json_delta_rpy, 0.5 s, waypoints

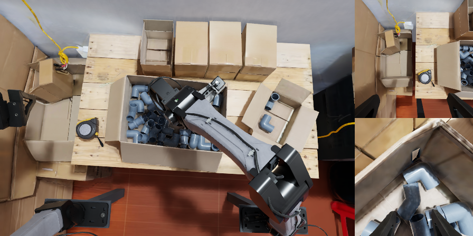R 349 -74 53, 38 -37 -85, -72 -70 -2, 50. L 280 352 301, 50 0 -86, 0 -100 0, 92. Camera 154 -2 753, 21 0 -98, 3 -100 0

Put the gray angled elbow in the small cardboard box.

{"right": {"position": {"x": 15.2, "y": -12.4, "z": -27.8}, "rotation": {"roll": 0.4, "pitch": -0.3, "yaw": 0.3}, "grip": 0.55}, "left": {"position": {"x": -0.1, "y": 0.0, "z": 0.2}}}
